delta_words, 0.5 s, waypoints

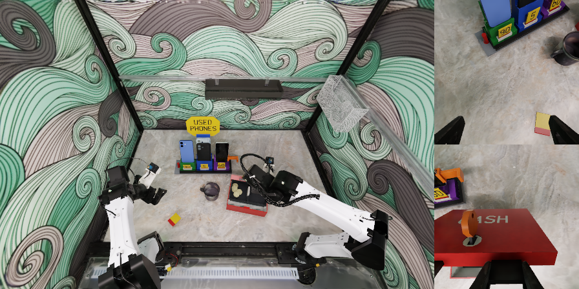R 200 688 351, 11 81 57, 98 0 -20, 32. L -260 717 348, 32 77 55, 86 0 -50, 93. Camera 894, 1 77 64, 100 -1 0

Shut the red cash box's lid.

R left 14 down 46 near 47 tipaway 7 cw 2 tipleft 1 close 3 L tipaway 0 open 1
